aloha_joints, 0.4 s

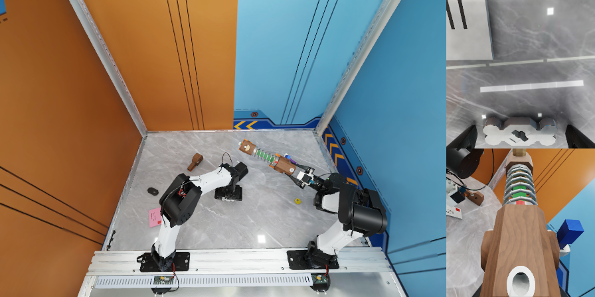R joints -19 97 24 78 -72 -35, 344 -253 164, 60 80 2, 61 -48 63, 52. L joints -45 118 84 -56 -1 -40, 272 36 14, 1 1 -100, -9 -100 -1, 83. Camera -113 53 892, 63 0 -78, -1 -100 -2
[-0.794, 2.060, 1.473, -0.976, -0.010, -0.704, 0.89, -0.334, 1.701, 0.423, 1.365, -1.253, -0.608, 0.56]

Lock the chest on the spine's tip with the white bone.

[-0.791, 2.065, 1.476, -0.978, -0.005, -0.702, 0.44, -0.334, 1.701, 0.423, 1.365, -1.254, -0.608, 0.13]
